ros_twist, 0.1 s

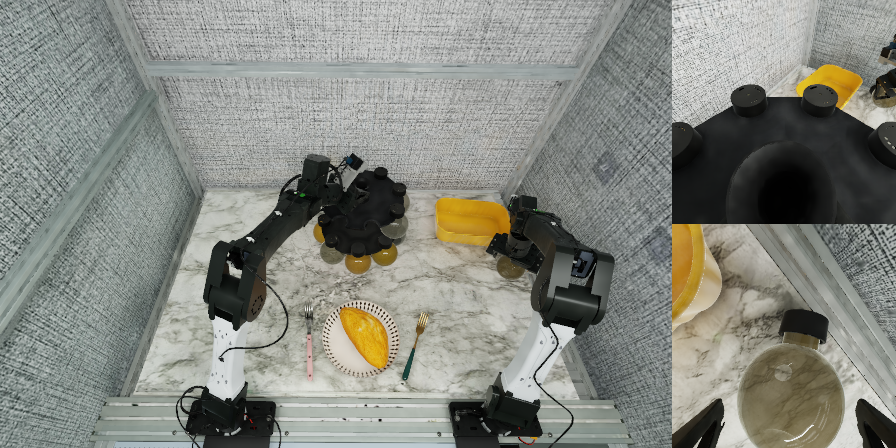R 402 -466 68, 13 -31 -94, -64 -75 16, 93. L 519 -7 245, 50 -77 -39, -83 -55 2, 37. Camera -126 66 888, 63 0 -77, 0 -100 0

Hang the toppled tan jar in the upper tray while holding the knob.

right_twist: {linear: {x: 0.007, y: -0.008, z: -0.025}, angular: {x: -0.01, y: -0.02, z: 0.00}}
right_gripper: {position: 0.093}
left_twist: {linear: {x: 0.000, y: 0.000, z: 0.000}, angular: {x: 0.00, y: 0.00, z: 0.00}}
left_gripper: {position: 0.032}
